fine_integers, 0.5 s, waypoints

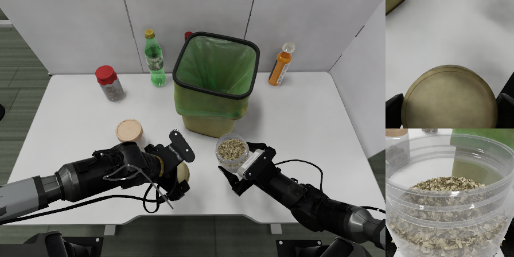R 241 -105 159, 68 60 -42, 71 -69 16, 85. L 198 52 157, 26 -27 -92, -83 -56 -7, 83. Camera 0 -3 722, 50 2 -86, 1 -100 -1
24134,-10513,15855,-21799,-10594,-14925,8509,19783,5160,15683,26140,-14100,5585,8323

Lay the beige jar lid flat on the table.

30903,-20905,13574,-25763,-3787,-14798,4449,20385,6828,3578,28055,-11590,3399,4184
